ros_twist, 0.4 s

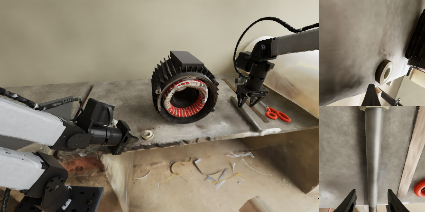R 394 -240 37, -3 -1 -100, 9 -100 0, 49. L 210 232 7, 49 -55 -68, 45 -51 74, 0. Camera -136 112 417, 80 6 -59, 5 -100 -3

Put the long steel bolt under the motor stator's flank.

right_twist: {linear: {x: 0.001, y: 0.001, z: -0.029}, angular: {x: 0.00, y: 0.00, z: 0.00}}
right_gripper: {position: 0.049}
left_twist: {linear: {x: 0.000, y: 0.001, z: -0.013}, angular: {x: 0.00, y: 0.00, z: -0.01}}
left_gripper: {position: 0.000}
